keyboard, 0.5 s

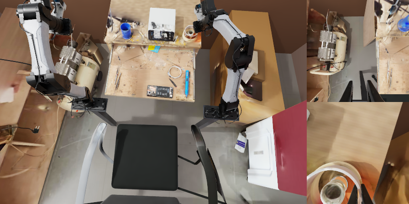R 285 855 755, -11 88 47, 96 -2 28, 7. L -403 667 573, 2 88 47, 100 1 -6, 23. Camera 985, 1 95 30, 100 -1 0

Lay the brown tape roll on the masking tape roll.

R> a1 f5 s1 x7
